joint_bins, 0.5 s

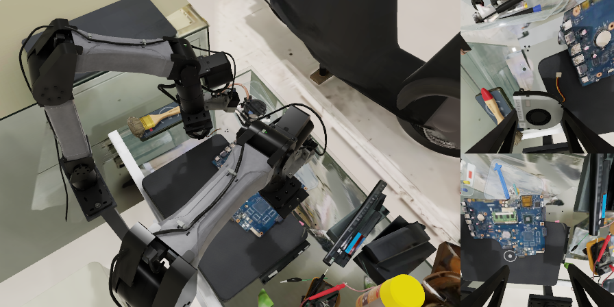R joints 19 96 90 -70 4 10, 337 -120 176, 22 2 -97, 16 -99 1, 87. L joints -11 98 73 -61 1 7, 316 171 90, 6 -1 -100, -31 -95 -1, 63. Camera 78 -343 872, 29 43 -85, 84 -55 0

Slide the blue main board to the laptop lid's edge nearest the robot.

144 169 152 129 124 137 238 136 139 141 127 128 126 146
